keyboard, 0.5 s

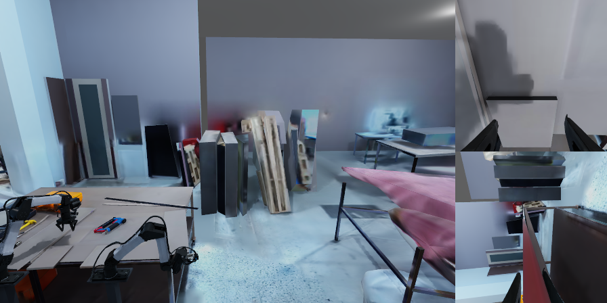R -304 1034 1270, 7 11 99, -2 99 -11, 20. L -1175 933 1355, 0 100 -6, 100 1 7, 70. Camera 1041, 0 24 97, 100 0 0

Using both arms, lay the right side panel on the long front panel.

R> r47 w1 i1 l1 x20
